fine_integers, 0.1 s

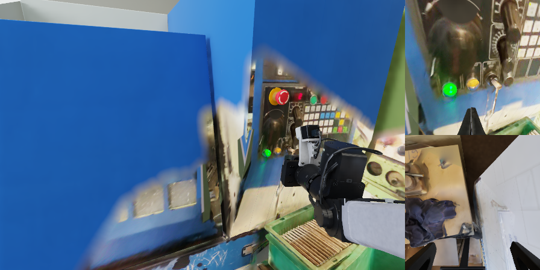R 271 -353 327, 48 -1 -88, 0 -100 2, 92. L 86 607 234, 17 99 0, 99 -17 0, 0. Camera -262 179 450, 23 93 -28, 97 -24 0
27120,-35282,32715,30289,55,7763,9200,8594,60747,23388,-13320,-11252,-13358,0

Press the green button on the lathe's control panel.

27114,-35269,32727,30292,56,7769,9200,6702,63056,23471,-12245,-12089,-12028,0
